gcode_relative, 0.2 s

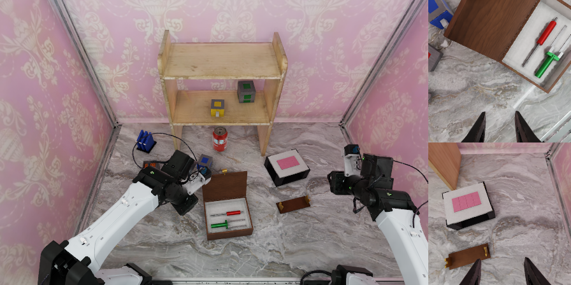R 298 -328 200, 71 0 -71, -1 -100 -1, 49. L 235 157 160, 26 -22 -94, -77 -64 -6, 34. Camera -119 70 883, 64 1 -77, 0 -100 -1

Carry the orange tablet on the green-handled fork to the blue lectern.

T1 G91 G1 X0.0 Y0.0 Z0.0 A0.0 B0.0 C0.0 S49.8
T2 G91 G1 X-7.4 Y-21.0 Z-2.5 A0.7 B0.7 C-6.4 S34.2
